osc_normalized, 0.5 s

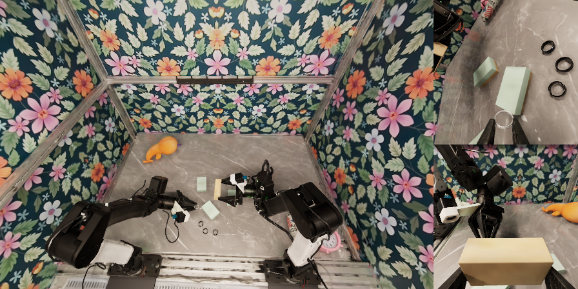R 261 -34 155, 4 100 -5, 100 -4 -2, 76. L 217 92 81, 8 -88 -46, -64 31 -70, 19. Camera -103 -46 853, 67 5 -74, 4 -100 -3

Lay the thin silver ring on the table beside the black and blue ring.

[0.000, 0.000, 0.000, 0.000, 0.000, 0.000, -0.59, -0.039, 0.033, -0.166, 0.102, 0.201, 0.061, 0.68]
